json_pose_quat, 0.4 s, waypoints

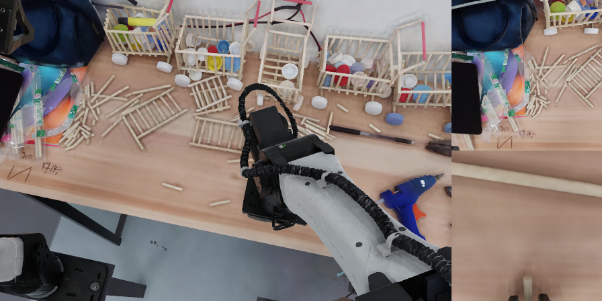R 184 -123 15, 0 -1 -100, 0 -100 1, 13. L 274 279 293, 44 1 -90, 0 -100 -1, 94. Camera 20 -75 683, 36 7 -93, 20 -98 0
{"right": {"position": [0.184, -0.123, 0.015], "rotation": [0.003, 1.000, 0.000, 0.002], "gripper": 0.013}, "left": {"position": [0.274, 0.279, 0.293], "rotation": [0.004, -0.974, -0.001, -0.227], "gripper": 0.094}}

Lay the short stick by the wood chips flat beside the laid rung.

{"right": {"position": [0.188, -0.130, 0.081], "rotation": [0.000, 0.998, -0.057, 0.002], "gripper": 0.015}}
